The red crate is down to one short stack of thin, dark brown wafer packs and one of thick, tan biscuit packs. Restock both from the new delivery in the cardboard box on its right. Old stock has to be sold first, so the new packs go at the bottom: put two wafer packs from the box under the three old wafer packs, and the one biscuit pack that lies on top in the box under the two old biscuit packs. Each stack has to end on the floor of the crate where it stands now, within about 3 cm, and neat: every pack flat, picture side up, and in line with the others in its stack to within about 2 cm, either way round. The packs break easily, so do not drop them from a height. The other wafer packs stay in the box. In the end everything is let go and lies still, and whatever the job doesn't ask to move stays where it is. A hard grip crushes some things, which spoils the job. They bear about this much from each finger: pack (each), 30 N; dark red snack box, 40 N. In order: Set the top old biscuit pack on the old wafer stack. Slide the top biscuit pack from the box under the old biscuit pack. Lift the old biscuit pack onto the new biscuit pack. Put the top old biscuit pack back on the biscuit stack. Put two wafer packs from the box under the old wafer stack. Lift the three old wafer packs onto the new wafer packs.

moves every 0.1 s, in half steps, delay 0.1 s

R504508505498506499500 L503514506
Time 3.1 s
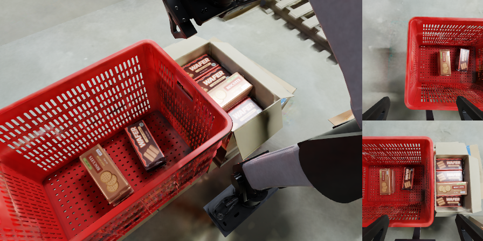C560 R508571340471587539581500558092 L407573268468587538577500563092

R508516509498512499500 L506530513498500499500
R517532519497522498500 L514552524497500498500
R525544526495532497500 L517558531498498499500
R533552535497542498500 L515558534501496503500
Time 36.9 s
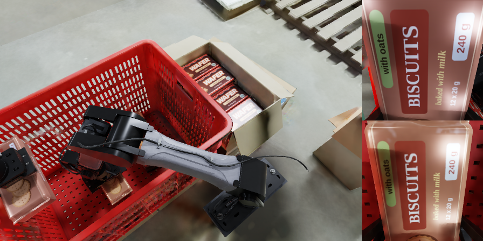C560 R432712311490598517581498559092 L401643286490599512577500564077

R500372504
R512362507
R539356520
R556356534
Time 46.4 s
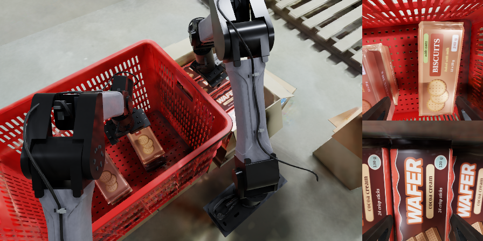C560 R526673390523596515560498420081 L457680341492598520585497552091

L525520493484502500500
R498498503 L515530486484500500500
R496498502 L512534486486500501500
L511530485487500502500
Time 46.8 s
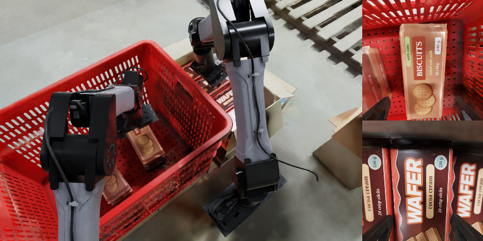C560 R526672390523596515560498420081 L461683344492598518586498552091

L507524483488502500500
L504520484490500501500
L500520484491500500500
L498522483491500500500
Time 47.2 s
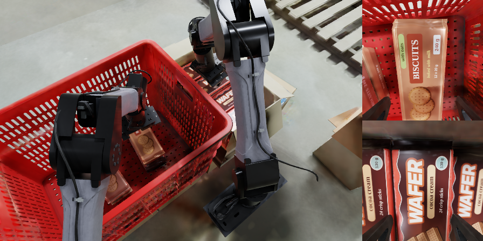C560 R526672390523596515560498420081 L462686344492598516586499551091

L499524486491500500500
L500520488493500500500
L499514490
L499508490
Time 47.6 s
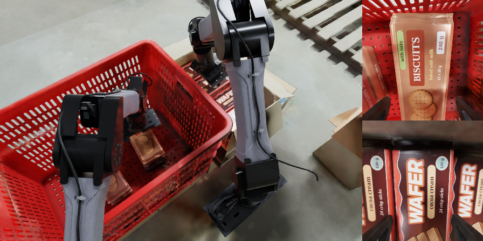C560 R526672390523596515560498420081 L462689343492599515586500551091

L500504493
L499504490
L499504490
L499504490
L499504490
L499504490
L500504493
L500502493
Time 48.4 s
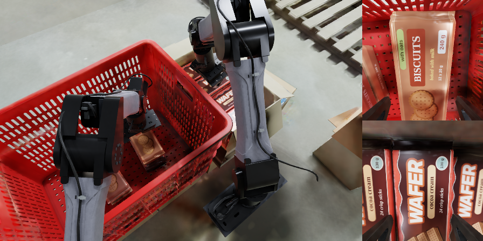C560 R526672390523596515560498420081 L462689342492599514586500551091

L500500496
L500500496
hold
hold
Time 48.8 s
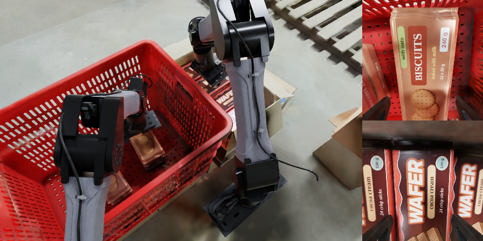C560 R526672390523596515560498420081 L462690342492599513586501551091

hold
R499502495 L503504502
R496502491 L506508506
R496502491 L507508504
R495504488 L504506500
R500504488
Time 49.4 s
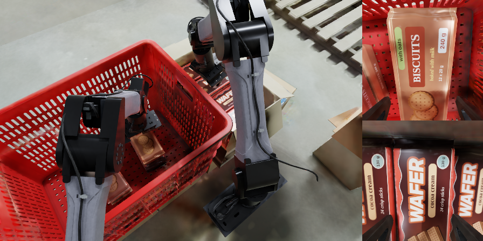C560 R526672390523596515560498420081 L463690342491599513586501551091

R501504489
R501504489
R501504489
R503504490 L500504500
R503504490 L500508500
R502504492 L500516500
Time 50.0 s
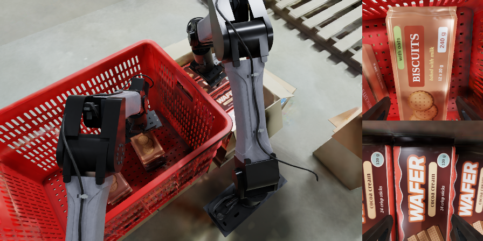C560 R526673389523596515560497420081 L463690342491599513586501551091

R500502496 L500522500
R499502502 L501526503
R499502506 L500524507
R498504508 L501522514505500499500
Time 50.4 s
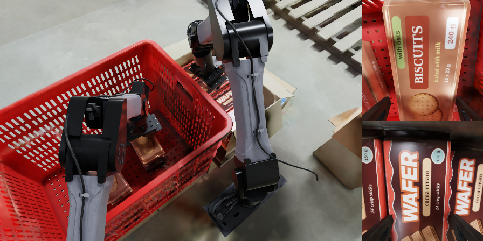C560 R526674388524596514560497420081 L463695340491599509586503551091

R498506508 L501522519507500500500
R499510506 L501522522510500499500
R500514504 L501524522510500499500
R499516502 L500520521510500499500
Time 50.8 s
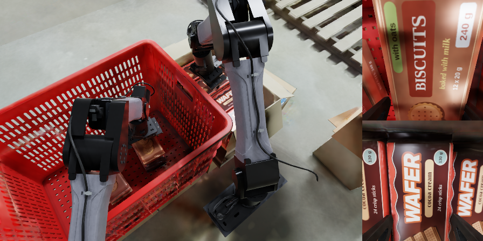C560 R526674389523596515560498420081 L463699339491599509586503551091

R500520500 L500518521507500500500
R501524498 L501508523509500500500
R501526498 L501500523510500499500
R501524498 L500496521510500499495
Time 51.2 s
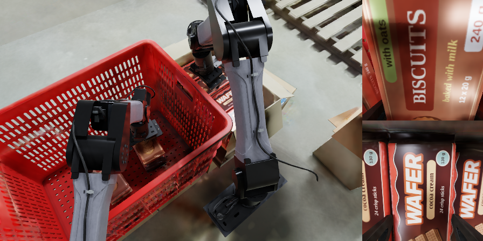C560 R526675389523596516560498420081 L463701339491599509586503551091

R501520498 L501496519507500500495
R501516498 L500496516507500500493
R501514498 L500498516507500500493
R501514498 L498498515505498499493
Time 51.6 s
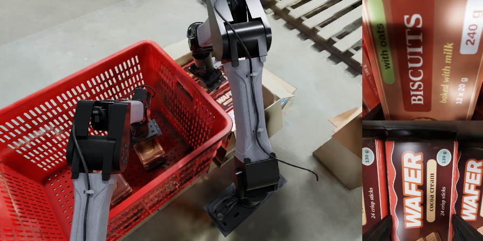C560 R526676389523596516560499420081 L463701340491599510586502551082

R501512498 L499498511504498500493
R501512498 L498498508503498499493
R501512498 L497500505503500499493
R501508498 L497484505503500499495
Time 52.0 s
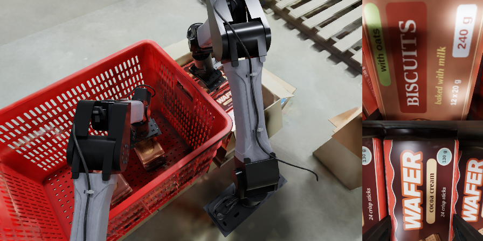C560 R526677389523596515560498420081 L463701341491599511586502551077

L499468506503500499495
L500444504503500499506
L501422505
L500392504
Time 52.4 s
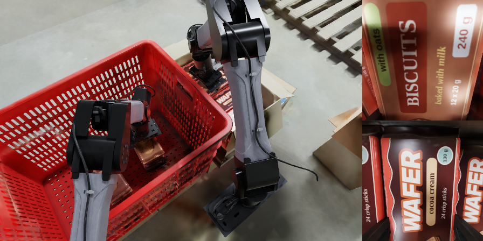C560 R526678389523596515560498420081 L463701341491599511586502551077

L500364509
L498360512
L488366500505498499500
L477380480
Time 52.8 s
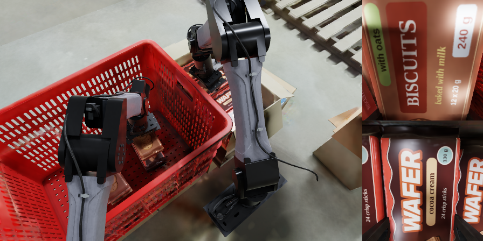C560 R526678389523596515560498420081 L463688343491599514586500551077

L458410448498494499500
L442430437496494500500
L434446435500492500500
L435454444505494499500
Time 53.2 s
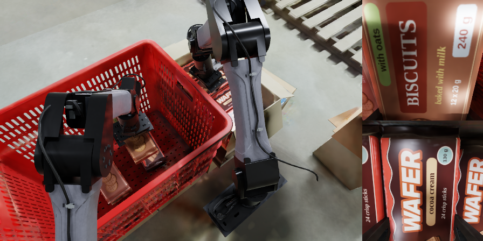C560 R526678389523596515560498420081 L456683331490599507583504556077

L439456454510498499500
L439454465514500499500
L441452471516500500500
L443454474516500500500
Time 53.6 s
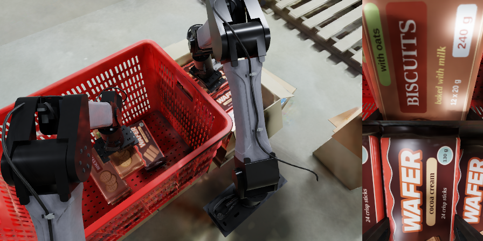C560 R526678389523596515560498420081 L445684319490599504579505561077

L460454489516502500500
L467458493514504499500
L472458496514506499500
L474458492514506499500
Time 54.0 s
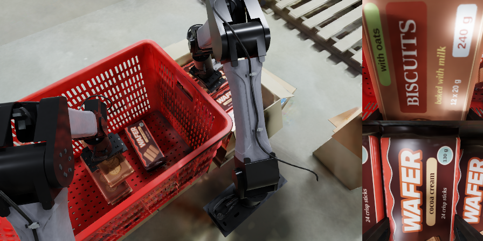C560 R526678389523596515560498420081 L439684314489599505578505563077

L474458492513504498500
L481458501513504498500
L487460506513506498500
L492460507513506498500
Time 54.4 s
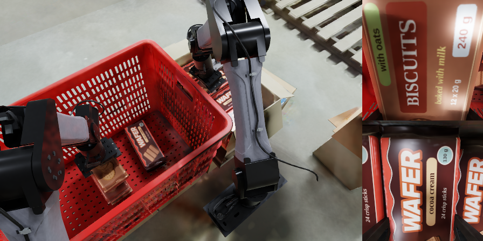C560 R526678389523596515560498420081 L435684311489599506577505564077

L492460502511506497500
L488460500511504497500
L487460502511504497500
L491460504511504497500
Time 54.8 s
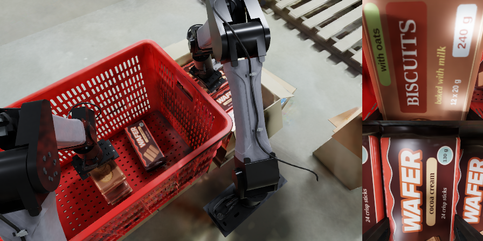C560 R526678389523596515560498420081 L433684309489599506576505564077

L495460509511506497500
L500460512511506497500
L502460513511506497500
L502460513511506497500
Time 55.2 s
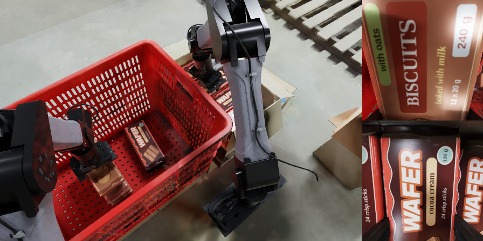C560 R526678389523596515560498420081 L432684308489599506576504564077

L502460513511506497500
L501464514510504499500
L500474512507502500500
L500488504
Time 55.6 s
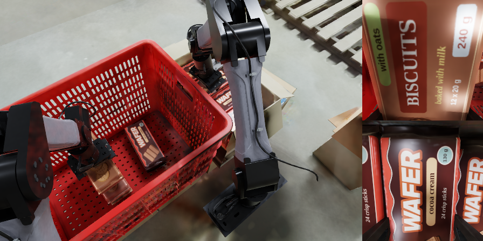C560 R526678389523596515560498420081 L432679310490599511578501563077

hold
L501504494
L500502496
hold
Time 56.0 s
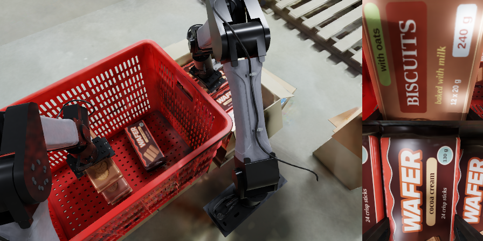C560 R526678389523596515560498420081 L432679310490599511578501563077

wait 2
R499504502 L502514497
R499508502 L503528495
R499514502 L506536494500502500500
R499518502 L506542494
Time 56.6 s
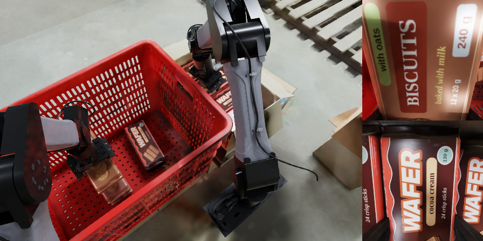C560 R526678389523596515560498420081 L432679310490599512578500563077

R499522502 L506548494
R499524502 L505554491
R499524502 L506558490
R498524503 L507556488
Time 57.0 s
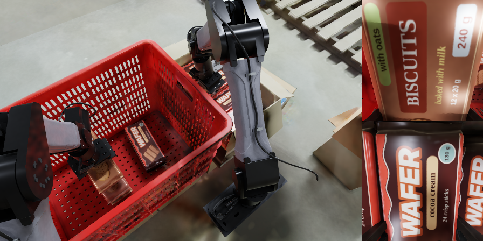C560 R526680388523596515560498420081 L432682310490599513578500563077

R500524504 L506546490
R500524504 L505538491
R500524504 L505532491
R500524504 L506532490
